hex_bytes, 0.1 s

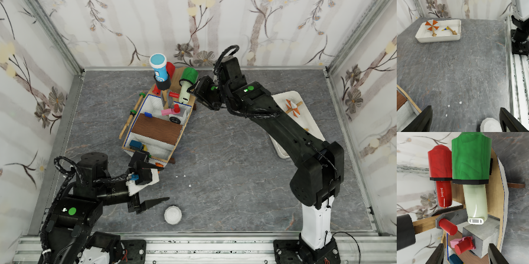R -12 655 467, -64 63 44, 64 76 -16, 47. L -102 644 164, 87 44 24, 22 9 -97, 79. Camera 858, 0 89 45, 100 0 0

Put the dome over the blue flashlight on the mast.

80080080080080080088374F83B81C7AE7E5812346
